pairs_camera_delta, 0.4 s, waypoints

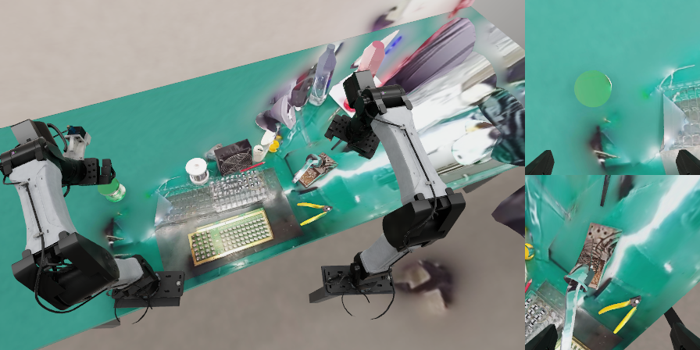R 239 -85 795, 2 26 97, 86 49 -14, 88. L -463 2 770, -6 11 99, 100 -7 6, 95. Camera 895, 2 -47 -88

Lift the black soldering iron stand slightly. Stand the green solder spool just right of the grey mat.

R: position x=-70 y=+3 z=+74 rotation rx=-12.9 ry=+9.9 rz=+30.6 grip=-7 | L: position x=-42 y=+28 z=+84 rotation rx=-2.2 ry=+0.8 rz=+0.4 grip=-5
